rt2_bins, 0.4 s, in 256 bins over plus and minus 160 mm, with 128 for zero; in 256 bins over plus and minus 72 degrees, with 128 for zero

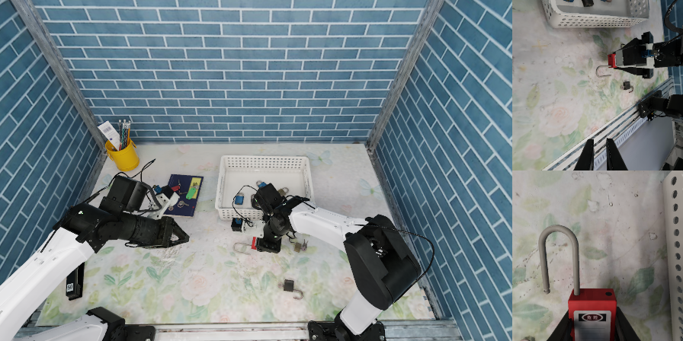R 253 -81 63, 9 33 -94, 98 -18 3, 38. L 195 123 215, 19 -63 -75, -23 -77 59, 13. Camera -130 -51 868, 64 -2 -77, -1 -100 1

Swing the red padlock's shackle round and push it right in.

0 124 162 179 170 103 133 255 131 110 112 128 128 128 220
